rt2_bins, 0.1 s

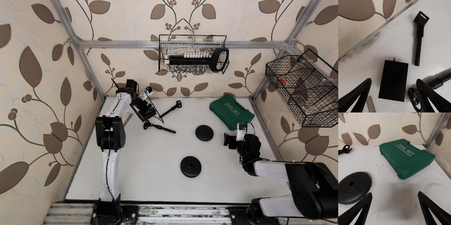R 371 -298 80, 90 -4 -44, -4 -100 0, 93. L 580 218 89, 39 -38 -84, -69 -73 1, 93. Camera -55 62 802, 63 1 -77, 1 -100 0

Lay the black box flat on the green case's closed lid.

0 128 128 128 128 128 128 0 128 128 123 130 130 132 0
